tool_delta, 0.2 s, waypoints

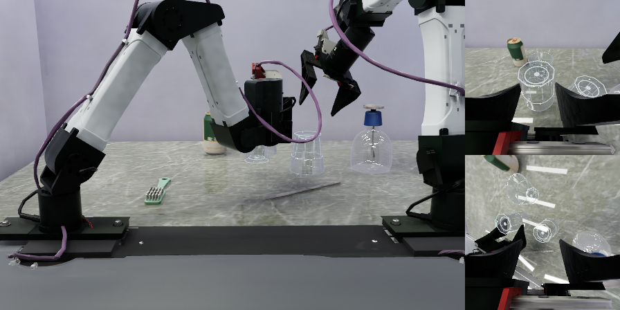R 199 142 1112, -44 78 44, 90 36 27, 86. L 63 202 1091, -4 -2 100, 100 0 4, 74. Camera 303, 0 23 97, 100 0 0

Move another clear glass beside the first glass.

R530493513521508474501 L497502500500501499480
